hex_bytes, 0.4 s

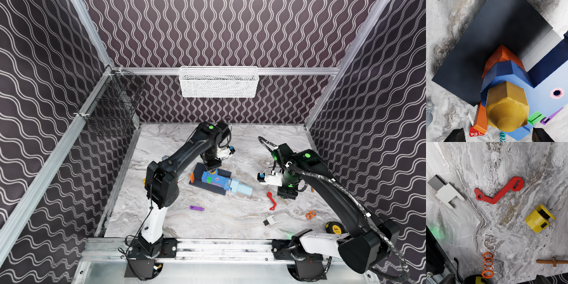R 292 702 297, 12 99 5, 27 -8 96, 58. L -17 721 425, -3 100 3, 40 3 -92, 53. Camera 890, 0 79 62, 100 0 0

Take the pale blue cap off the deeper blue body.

9AB7DC8257FB8078115B360F72E73B89990259D6BE
